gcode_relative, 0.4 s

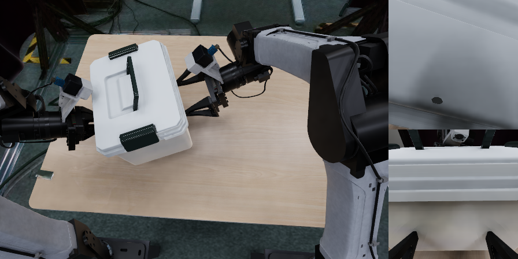R 350 67 129, -31 91 -28, 95 32 -3, 86. L 284 239 110, 34 -81 -48, -83 -50 25, 0. Camera 45 6 584, 44 6 -90, 7 -100 -4

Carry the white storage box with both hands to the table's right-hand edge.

T1 G91 G1 X1.5 Y-45.3 Z1.2 A-1.6 B-0.3 C-4.7 S85.5
T2 G91 G1 X13.2 Y-42.5 Z0.7 A-1.1 B-1.4 C-7.3 S0.0
